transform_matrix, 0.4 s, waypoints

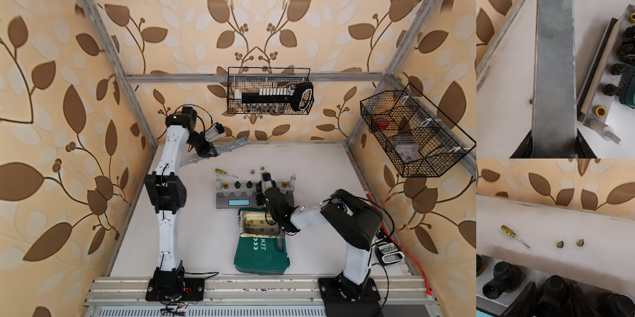R 385 -21 105, 92 26 -31, 28 -96 1, 37. L 482 186 223, 22 -52 -82, -91 -42 3, 38. Camera -144 71 879, 67 1 -75, 0 -100 -1
right matrix: 0.290 0.280 0.915 0.385 0.099 -0.960 0.262 -0.021 0.952 0.014 -0.306 0.105; gripper: 0.037
left matrix: 0.358 -0.908 0.217 0.482 -0.743 -0.418 -0.523 0.186 0.566 0.026 -0.824 0.223; gripper: 0.038

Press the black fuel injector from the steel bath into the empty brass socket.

right matrix: 0.274 0.260 0.926 0.382 0.083 -0.966 0.247 -0.021 0.958 0.009 -0.286 0.113
left matrix: 0.360 -0.908 0.213 0.482 -0.743 -0.417 -0.523 0.186 0.564 0.030 -0.825 0.223; gripper: 0.000
